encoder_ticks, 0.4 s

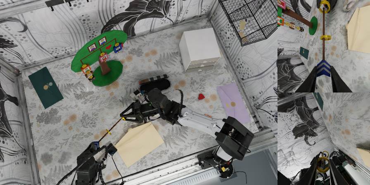R joints 38 101 59 18 -44 97, 295 76 178, 9 95 -29, -43 -23 -87, 31. L joints -24 38 43 -51 -4 50, 205 232 191, 67 -19 -71, -72 -38 -58, 31. Camera 116 69 1112, 27 -9 -96, -31 -95 0
2485,3195,2718,2256,1548,3155,31,1777,2482,2539,1467,2005,2612,31

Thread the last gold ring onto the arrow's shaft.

2506,3196,2720,2267,1569,3169,0,1777,2482,2539,1467,2005,2612,0
